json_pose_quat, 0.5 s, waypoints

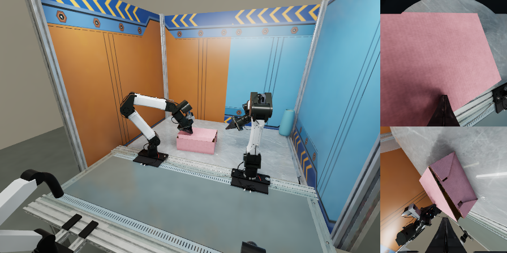R 262 -124 160, -2 81 -59, -46 -53 -72, 0. L 172 100 133, 39 -42 -82, -18 -91 37, 0. Camera -828 -270 634, 86 33 -39, 36 -93 0
{"right": {"position": [0.262, -0.124, 0.160], "rotation": [0.440, -0.867, 0.205, 0.115], "gripper": 0.000}, "left": {"position": [0.172, 0.100, 0.133], "rotation": [0.207, 0.954, -0.048, 0.213], "gripper": 0.000}}

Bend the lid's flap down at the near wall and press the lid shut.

{"right": {"position": [0.222, -0.117, 0.158], "rotation": [0.469, -0.848, 0.245, 0.033]}, "left": {"rotation": [0.206, 0.954, -0.048, 0.212]}}
